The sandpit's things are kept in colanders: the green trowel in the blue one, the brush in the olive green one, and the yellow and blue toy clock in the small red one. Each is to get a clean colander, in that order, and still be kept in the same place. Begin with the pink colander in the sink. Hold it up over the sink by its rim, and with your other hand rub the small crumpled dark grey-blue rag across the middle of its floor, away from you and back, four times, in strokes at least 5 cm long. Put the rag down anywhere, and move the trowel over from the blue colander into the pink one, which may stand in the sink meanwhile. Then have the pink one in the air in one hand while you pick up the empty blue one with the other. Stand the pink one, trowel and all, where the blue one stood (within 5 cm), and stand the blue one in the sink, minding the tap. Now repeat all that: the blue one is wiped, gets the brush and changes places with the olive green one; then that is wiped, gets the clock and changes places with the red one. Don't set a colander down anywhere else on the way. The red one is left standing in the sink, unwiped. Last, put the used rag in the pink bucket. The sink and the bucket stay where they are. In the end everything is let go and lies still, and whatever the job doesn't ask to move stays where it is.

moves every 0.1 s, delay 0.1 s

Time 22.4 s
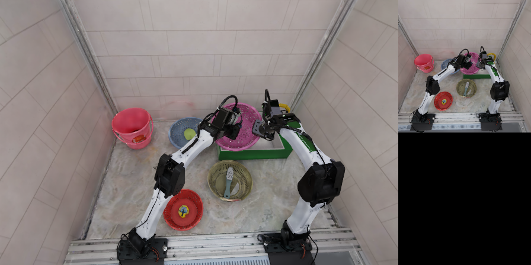C550 R574675399490586550407474526012 L550677405562558552427518566025

L502505500
L502506500
L502504501
L502503500
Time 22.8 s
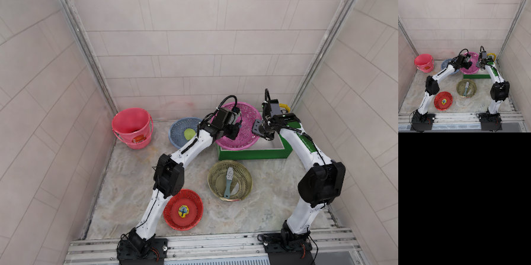C550 R573674399490586550407473526012 L550677405562558553427518566025

L502503500
L502503500
L501504500
L501504500
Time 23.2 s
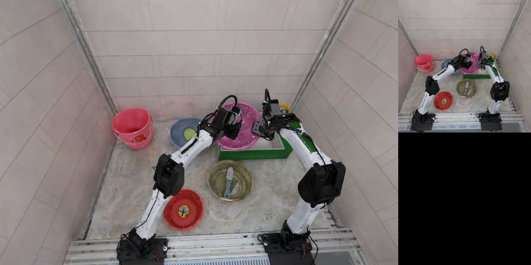C550 R573674399490586551407473526012 L550677406563557553427518566025

L501504500
L501504500
L501504500
L501503500
L501503500
L500503501
L500503501
L498499499
L497495496
L492488492
L487480487499500502490
L475475479498500503490
L465466472499500504490
L451465465500500506490
L443467463500500508490
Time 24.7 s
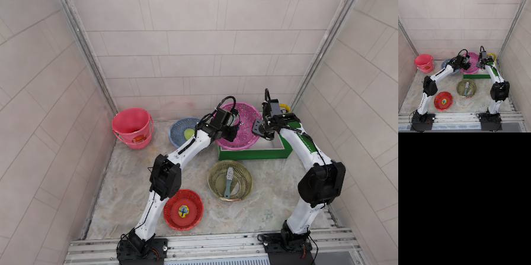C550 R573674399490586551407473526012 L545676400560562550427517566025

L435485462499500511490
L431501461498500514490
L432522462496501516490
L435533464495501517490
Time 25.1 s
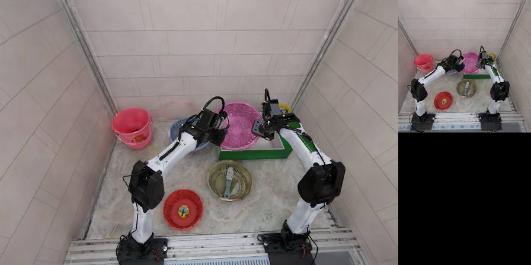C550 R573674399490586550407473526012 L526672388553569549425511565025

L442543470494501517490
L447549474493502517490
L453554479492502517490
L457558481492503517490
